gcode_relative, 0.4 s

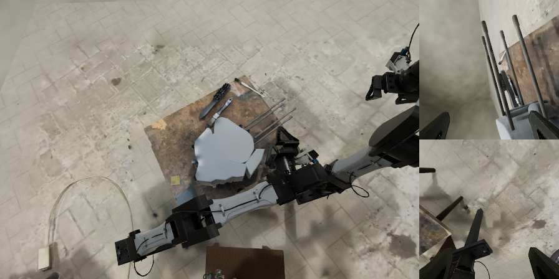R 185 -557 212, 1 2 -100, -46 -89 -2, 88. L 186 -210 153, 94 -20 -27, -23 19 -96, 92. Camera 1 31 865, 34 -4 -94, -30 -95 -7

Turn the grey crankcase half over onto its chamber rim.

T1 G91 G1 X0.0 Y0.0 Z0.0 A0.0 B0.0 C0.0 S88.7
T2 G91 G1 X-1.8 Y1.7 Z15.8 A-2.4 B-0.6 C0.5 S92.1
